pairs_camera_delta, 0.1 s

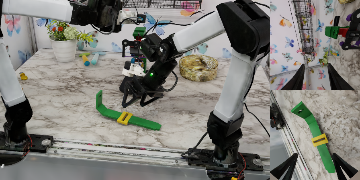R -2 42 1036, -55 71 44, 63 0 78, 88. L -62 -260 1107, 20 -27 94, -7 95 29, 53. Camera 617, 0 -88 -48

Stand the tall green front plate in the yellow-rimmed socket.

R: position x=-6 y=+6 z=+10 rotation rx=+7.1 ry=-4.8 rz=-11.1 grip=-1 | L: position x=+0 y=+0 z=+0 grip=+1
